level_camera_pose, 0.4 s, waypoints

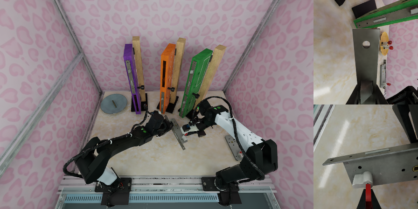R 186 720 352, -55 83 -9, -31 -10 94, 6. L 87 721 409, 68 54 50, 58 -81 10, 20. Camera 883, 0 78 63, 100 0 0
R547680338445583491469490594006 L522680352568554550558419510020

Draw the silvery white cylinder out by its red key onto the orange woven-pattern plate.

R546680338443582490539537584000 L521680353567554551557419511000
